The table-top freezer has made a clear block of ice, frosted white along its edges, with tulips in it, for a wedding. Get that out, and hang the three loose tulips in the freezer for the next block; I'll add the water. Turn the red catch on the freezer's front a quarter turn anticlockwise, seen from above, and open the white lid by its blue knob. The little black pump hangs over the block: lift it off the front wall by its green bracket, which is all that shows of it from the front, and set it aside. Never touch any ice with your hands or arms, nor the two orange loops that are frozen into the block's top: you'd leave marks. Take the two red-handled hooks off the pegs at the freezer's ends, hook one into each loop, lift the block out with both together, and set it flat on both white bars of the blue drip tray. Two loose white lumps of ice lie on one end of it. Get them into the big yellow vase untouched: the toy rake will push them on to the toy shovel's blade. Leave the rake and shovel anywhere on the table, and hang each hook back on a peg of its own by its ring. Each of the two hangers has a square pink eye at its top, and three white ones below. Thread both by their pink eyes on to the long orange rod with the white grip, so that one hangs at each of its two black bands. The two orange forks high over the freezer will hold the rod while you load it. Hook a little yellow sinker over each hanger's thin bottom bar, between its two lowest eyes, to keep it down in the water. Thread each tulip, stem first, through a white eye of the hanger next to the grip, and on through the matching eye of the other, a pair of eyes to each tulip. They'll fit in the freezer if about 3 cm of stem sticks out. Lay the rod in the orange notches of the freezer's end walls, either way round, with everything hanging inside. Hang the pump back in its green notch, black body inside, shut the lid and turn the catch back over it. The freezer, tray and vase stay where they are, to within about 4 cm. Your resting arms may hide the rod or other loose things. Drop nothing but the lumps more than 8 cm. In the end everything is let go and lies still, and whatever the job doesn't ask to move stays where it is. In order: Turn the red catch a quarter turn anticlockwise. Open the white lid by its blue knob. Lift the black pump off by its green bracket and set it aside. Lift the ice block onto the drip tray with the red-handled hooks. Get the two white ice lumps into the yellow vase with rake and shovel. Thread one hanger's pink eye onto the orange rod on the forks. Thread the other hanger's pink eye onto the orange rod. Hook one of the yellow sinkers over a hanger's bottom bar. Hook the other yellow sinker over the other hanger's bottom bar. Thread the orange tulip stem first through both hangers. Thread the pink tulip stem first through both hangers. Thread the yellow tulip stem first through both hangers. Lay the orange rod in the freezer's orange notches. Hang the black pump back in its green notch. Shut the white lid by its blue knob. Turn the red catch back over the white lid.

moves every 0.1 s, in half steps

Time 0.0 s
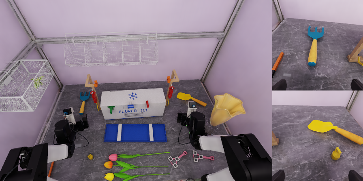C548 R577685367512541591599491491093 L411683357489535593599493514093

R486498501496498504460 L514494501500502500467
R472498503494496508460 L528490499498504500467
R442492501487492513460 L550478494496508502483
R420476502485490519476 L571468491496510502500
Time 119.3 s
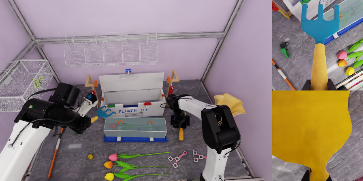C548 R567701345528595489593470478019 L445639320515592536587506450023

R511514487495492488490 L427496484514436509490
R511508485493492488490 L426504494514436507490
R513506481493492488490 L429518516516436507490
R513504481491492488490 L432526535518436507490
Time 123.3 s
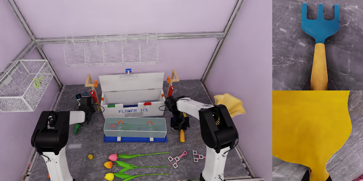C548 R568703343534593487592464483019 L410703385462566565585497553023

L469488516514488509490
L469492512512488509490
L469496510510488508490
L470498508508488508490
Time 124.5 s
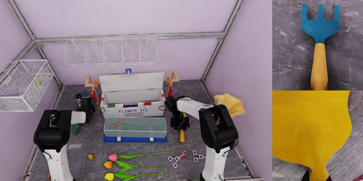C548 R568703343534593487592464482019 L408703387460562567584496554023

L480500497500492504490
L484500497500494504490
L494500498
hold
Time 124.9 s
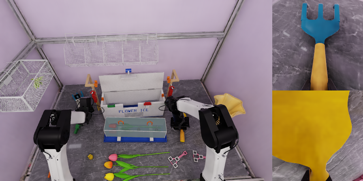C548 R568703343534593487592464482019 L406703387456561566582497557023

hold
hold
L504500500
hold
L504500500
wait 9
R500498500500500500514 L502500500500500498514
R500498500500500500513 L502500500500500498513
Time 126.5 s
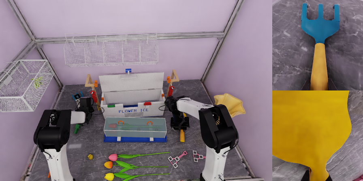C548 R568703343534593487592464482025 L406703387456561566582498557029

R500498500500500500511 L502500500500500500511
hold
hold
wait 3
R496484500 L509484488
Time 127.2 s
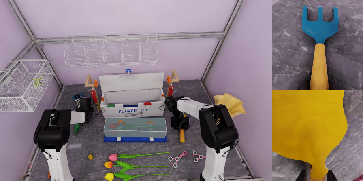C548 R568702343534593487592464482031 L406703386456561566582498557035

R492470502 L515470477
R482434503500498502500 L520438455502504500500
R474406499500498504500 L523408435504506504500
R465384480505492512500 L506374428513516513500
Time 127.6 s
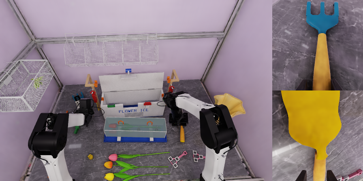C548 R565696346533594489592465483031 L408701380457564564583500556035

R462370460511488519500 L487354433521526519500
R483376431505486520500 L472376426517530525500
R504386420499482520500 L462396428513532527500
R534426416483484515500 L459432430501528524500
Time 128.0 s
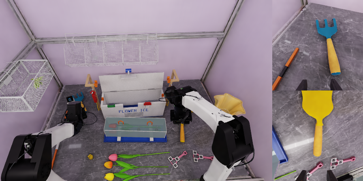C548 R561676339524597497596476488031 L405682365460556572589505546035

R554460413471486511500 L467460430491528520500
R560486419468488506500 L477478439485524515500
R560516427471494511500 L484500429478522509500
R553534437477496519500 L486512421474520505500
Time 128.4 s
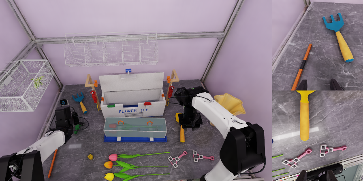C548 R569674329520597484597478493031 L399679355462560571592514537035

R553544445483500525500 L486518411470518503500
R544552458493502530500 L493520406470518499500
R534560466501502530500 L499522404470518497500
R528564469504500532500 L505526402470518495500
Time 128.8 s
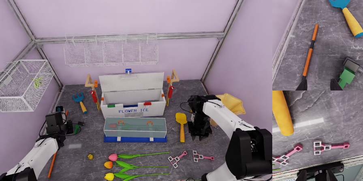C548 R578683321508596474599489489031 L396682341467570563594518530035

R517546483509498526500 L508520426478514495500
R506538494511496519500 L512522426478516493500
R498536500511496513500 L516522421478516491500
R496540496509496510500 L515524409477516489500
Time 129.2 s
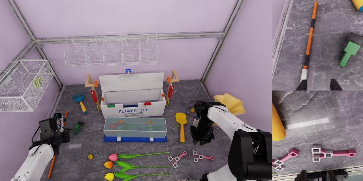C548 R580690318501597475599496488031 L397685329472579555596518523035

R498528496508498508500 L504516420471516485500
R500514500508498506500 L491514435467518478500
R500504502508498504500 L472506469469518474500
R500502498506500504500 L460494498479518477500
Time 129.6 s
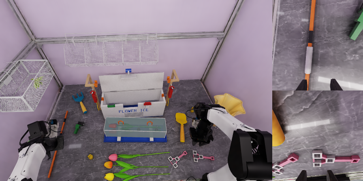C548 R580693319500597477599498489031 L392689320483590539598511518035

R500502496 L461488512489516481500
R500502494 L471488513495516484500
R500500494 L479488511497514488500
L487494513500510492500
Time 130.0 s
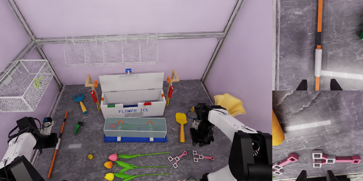C548 R580693318498598478599499489031 L386689321492594533599504514035

L495500514502508494500
L497504512504506496500
L495504514506506498500
L491502518508504498500
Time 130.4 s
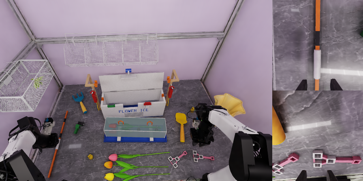C548 R580693318498598479599500489031 L386692321495595530599501512035

L489500519510504500500
L489498519510502500500
L489492517510502502500
L491490516510502502500
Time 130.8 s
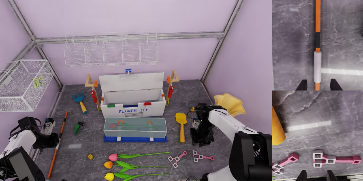C548 R580693318498598479599500489031 L386694322496595530599500512035

L491488516510502502500
L491488514510502502500
L491488514510502502500
L493488512510502502500
